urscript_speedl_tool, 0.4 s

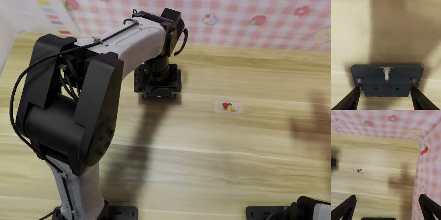R 332 313 233, -1 89 45, 100 0 2, 95. L -22 595 297, 0 100 -1, 100 0 1, 75. Camera 622, 0 93 37, 100 0 0

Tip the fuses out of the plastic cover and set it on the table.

speedl(in_tool([-0.003, -0.001, 0.008, 0.00, -0.02, 0.00]), a=5) # right
rq_move(0) # right
speedl(in_tool([-0.024, -0.050, -0.100, 0.00, 0.00, 0.01]), a=5) # left
rq_move(51) # left
